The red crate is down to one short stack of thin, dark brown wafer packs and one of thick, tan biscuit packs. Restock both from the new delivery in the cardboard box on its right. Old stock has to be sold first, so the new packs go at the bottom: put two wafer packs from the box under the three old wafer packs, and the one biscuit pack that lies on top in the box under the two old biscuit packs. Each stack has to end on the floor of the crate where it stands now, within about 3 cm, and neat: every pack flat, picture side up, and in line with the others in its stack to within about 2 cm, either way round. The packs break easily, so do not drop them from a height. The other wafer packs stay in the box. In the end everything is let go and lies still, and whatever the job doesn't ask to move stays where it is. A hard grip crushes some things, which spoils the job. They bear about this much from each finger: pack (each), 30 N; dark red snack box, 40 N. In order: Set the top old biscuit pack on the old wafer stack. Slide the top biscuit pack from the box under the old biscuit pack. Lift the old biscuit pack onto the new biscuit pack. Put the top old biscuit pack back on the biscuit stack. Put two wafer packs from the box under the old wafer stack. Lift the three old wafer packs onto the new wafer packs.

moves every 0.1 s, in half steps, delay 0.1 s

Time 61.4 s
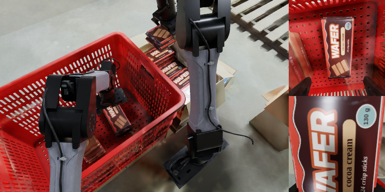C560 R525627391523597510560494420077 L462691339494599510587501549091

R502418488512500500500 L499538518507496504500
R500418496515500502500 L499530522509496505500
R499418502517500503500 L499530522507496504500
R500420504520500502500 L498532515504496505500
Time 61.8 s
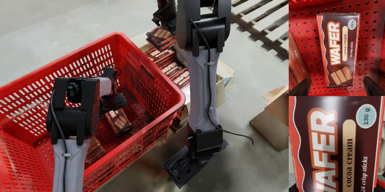C560 R525627389524597507560491420077 L462698340494599511587500549091

R500420504520500502500 L499524511502496504500
R500426504518500501500 L499518511502496504500
R498436503515500502500 L498512512504496505500
R501458503511500501500 L498514512504496505500
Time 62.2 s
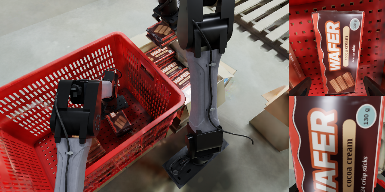C560 R525619390523597513560497420077 L462702340494599511587500549091

R503482499 L497516510502496504500
L498518508501496505500
R502510501 L498514508501496505500
R502510501 L498508508501494505500
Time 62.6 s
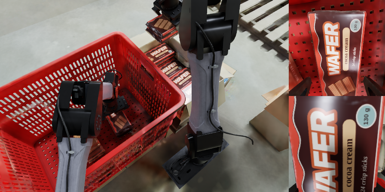C560 R525616389522596516560499420077 L462705340494599511587500549091

R502510501 L497500510501496505500
R502510501 L497498510502496504500
R502510501 L498498508501496505500
R502510501 L497498505501496505500
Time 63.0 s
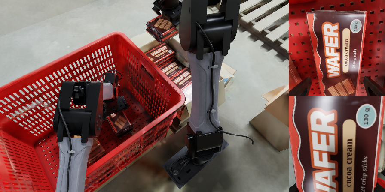C560 R525616389522596516560499420077 L462705341494599512587499550091

R502510501 L498500503501496505500
R502510501
R500510500
R500510500
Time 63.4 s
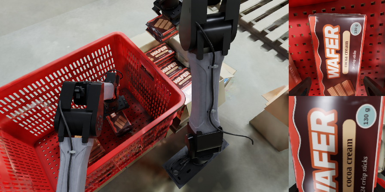C560 R525616389523596516560499420077 L462705341492599512586501551091

R502510501
R502508501
R499506502
R501506503
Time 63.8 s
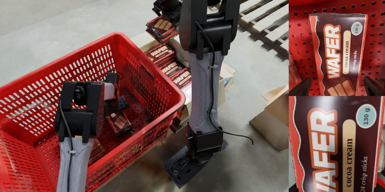C560 R525616389523596515560498420077 L462705341491599512586501551091

R502506501
R500506500
R500506500
R500504500
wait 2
L503504502
L508508507
L509506505
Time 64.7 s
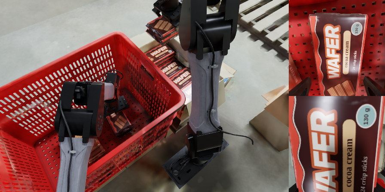C560 R525617389523596514560498420077 L462706342491599513586501551091

L506504501
L504500498
hold
hold
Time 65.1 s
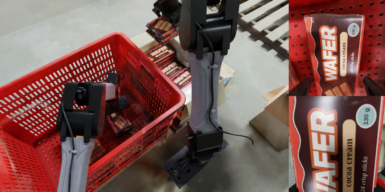C560 R525617389523596514560498420077 L463706342491599513586501551091

hold
L500504496
L501508498
L501516498
L501522498
L499526497
L501526498
L501524503
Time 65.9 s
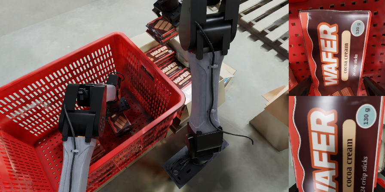C560 R525617389523596514560498420077 L463710341491599511586502551091

L501524505
L500524507
L500526504
L500528504
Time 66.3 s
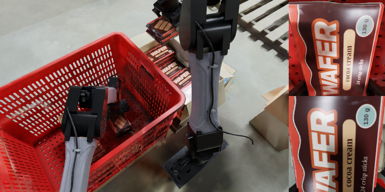C560 R525617389523596514560498420077 L463715341491599511586502551091

L500528504
L499528506
L499528506
L499528506
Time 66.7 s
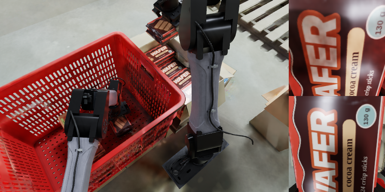C560 R525617389523596514560498420077 L463719341491599511586502551091

L499528506
L500524504
L497518505
L497508505
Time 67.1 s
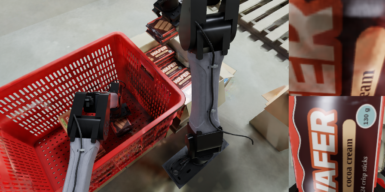C560 R525617389523596514560498420077 L463724341491599511586502551091

L499502506
L499500506
L499500506
L499500506503498499495
L497500505503498499495
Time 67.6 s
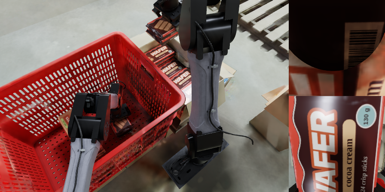C560 R525617389523596514560498420077 L463724341491599512586501551090

L498500503500500500493
L497502501500500500493
L498500499500500500493
L498500496498500499493
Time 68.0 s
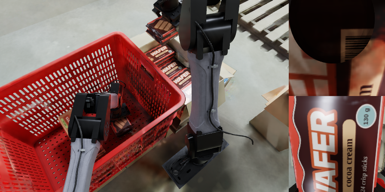C560 R525617389523596514560498420077 L463724342491599513586501552080

L499500497498500499493
L501500498499500497493
R497500498 L501484498499500497493
R495500497500496500500 L501468498499500497495
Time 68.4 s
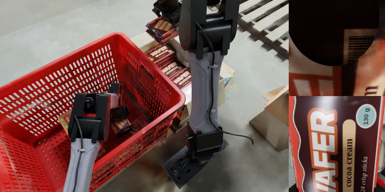C560 R525617389523596514560498420077 L463724342491599512586502552077

R484500488500488500500 L504446498499500497506
R471500479500480500500 L504422498
R457496471502470501500 L504394505
R447478468506464501500 L505366524
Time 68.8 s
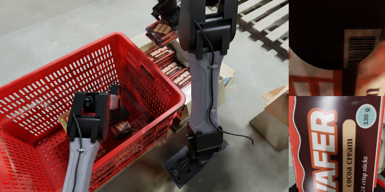C560 R523622387523597511564493423077 L462724336491599508586504551077

R448458475511464504500 L505350544510500499500
R463448488515474506500 L504364558514500499500
R466452487512472507500 L503360555515500497500
R464462479510470506500 L503360539510500499500
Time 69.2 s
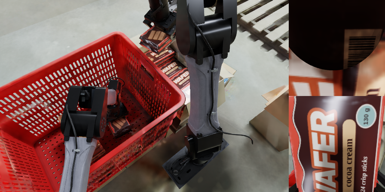C560 R518621383522596516574494433077 L463712339491599510586503552077

R451468469508464507500 L503352523505500499500
R452468475508468507500 L504366525507500500500
R451464477508468509500 L503360527510500499500
R451464477508466509500 L503354527510500499500
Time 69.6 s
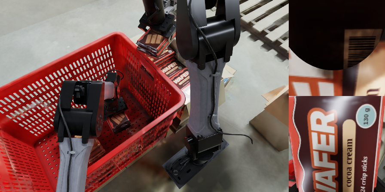C560 R513621379521596518582493444077 L463701339491599510586503552077

R448466470507464511500 L502346520507500500500
R452466475507468511500 L502362520507500500500
R446468474507466511500 L492360514508500498500
R444468473507464511500 L483360502508500498500
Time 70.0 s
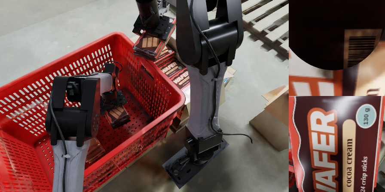C560 R509621375518596520589493456077 L463689341491599510586503552077

R440470468506462510500 L479358493
R429468459505454512500 L462362485505502499500
R420468454506448513500 L446368481509502500500
R417468448505442515500 L435386470509502500500
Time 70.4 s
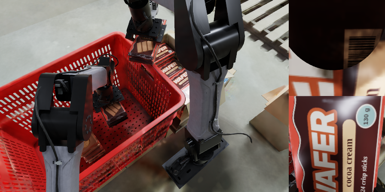C560 R501621369514596522596492474077 L459677337491599509585503553077

R413468446505440515500 L428402461507504500500
R413468450505440515500 L428418461510506499500
R413470450504440514500 L429428467512508500500
R414476449504440514500 L431434472514508499500
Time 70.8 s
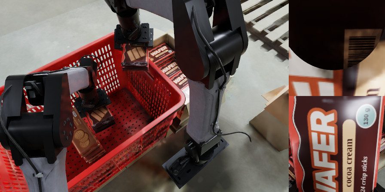C560 R491620362507597524600493501077 L447673325491600504584505554077

R415482447504442514500 L432434482519508499500
R421502448503448515500 L436434491521508500500
R427520454503454515500 L439434493522508501500
R434530462504462516500 L447436500521510503500
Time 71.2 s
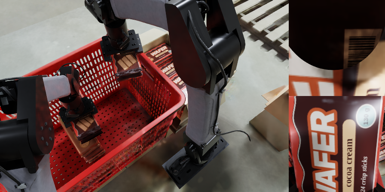C560 R482624354501597523596492526077 L436672317492600503584505555077

R442540472504470516500 L466438511520510502500
R444548482505478519500 L483440522520510502500
R448556486505482519500 L494442531520508502500
R449566489503486518500 L497442530520506502500
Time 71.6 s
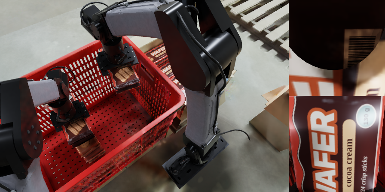C560 R478634350498597524593493536077 L432671315492600504584504554077

R450576490503488515500 L498442529518506501500
R451582488501488514500 L497442526517506503500
R452584487501490514500 L497446526517504503500
R452582487501490514500 L497458521512502502500
